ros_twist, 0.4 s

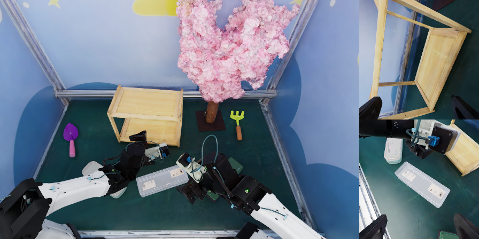R 182 -94 203, 42 62 -67, 83 -56 0, 91. L 354 62 164, 91 -21 -37, -41 -24 -88, 92. Camera -112 -62 890, 63 -1 -78, -1 -100 1

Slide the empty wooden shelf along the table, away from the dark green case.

right_twist: {linear: {x: 0.000, y: 0.000, z: 0.000}, angular: {x: 0.00, y: 0.00, z: 0.00}}
right_gripper: {position: 0.092}
left_twist: {linear: {x: 0.058, y: 0.017, z: 0.048}, angular: {x: 0.40, y: -0.47, z: 0.24}}
left_gripper: {position: 0.092}
